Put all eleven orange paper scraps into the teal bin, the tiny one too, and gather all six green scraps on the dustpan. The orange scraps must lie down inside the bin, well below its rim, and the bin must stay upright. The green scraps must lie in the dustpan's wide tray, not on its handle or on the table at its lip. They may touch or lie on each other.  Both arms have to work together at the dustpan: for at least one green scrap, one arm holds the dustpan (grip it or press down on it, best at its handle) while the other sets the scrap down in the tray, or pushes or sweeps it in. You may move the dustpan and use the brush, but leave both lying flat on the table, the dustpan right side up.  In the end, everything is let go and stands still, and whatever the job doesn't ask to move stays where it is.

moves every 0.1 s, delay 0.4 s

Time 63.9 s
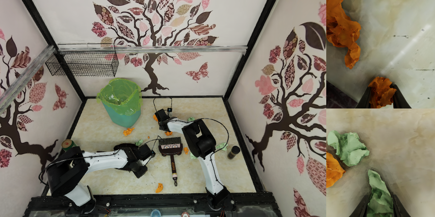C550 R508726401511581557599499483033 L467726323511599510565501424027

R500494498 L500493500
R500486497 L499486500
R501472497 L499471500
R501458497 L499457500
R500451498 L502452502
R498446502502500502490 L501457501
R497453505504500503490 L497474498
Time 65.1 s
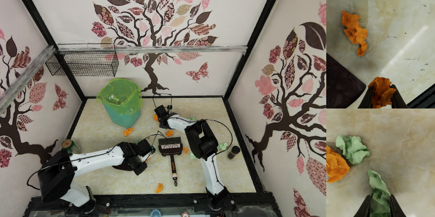C550 R508718399512584553599496484029 L467714323511599510565500424025

R497476506505500503490 L503489502
R497481505504500502490 L502492502
R498490504 L501497501
hold
R501503499
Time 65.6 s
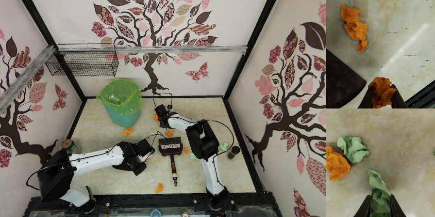C550 R508716399512584553599496484029 L466713323510599509565501424025

R501503499
R500503499
R500503500
R500503500
R500502500
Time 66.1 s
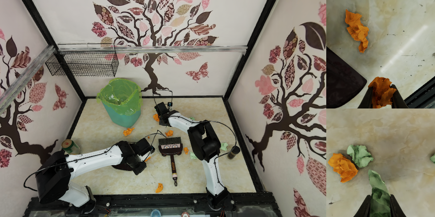C550 R508711400510582556599499484029 L466711323511599510565500424025

R500502500
R500502500
R500502500
R500502500500500500504 L499495505501499500504
R501502500 L497489510503498500500
R501502500 L493473525506495499500
R500502500 L487459536510493499500
R493501495498495499500 L482444548514491498500
R487499491497489498500 L478435551516490498500
R470495479493474497500 L476432552517490499500
R454492469490461496500 L474433551517491499500
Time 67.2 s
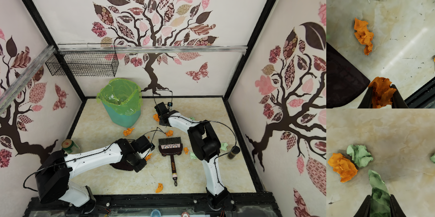C550 R508711400510582556599499484029 L467707327512598513567502426025

R440488459489450497500 L474435550517491500500
R434481455490444499500 L474435550517491500500
R433478453492441501500 L475436552518491500500
R434478452494439503500 L476440554517491500500
R435482450496438505500 L475445556517491501500
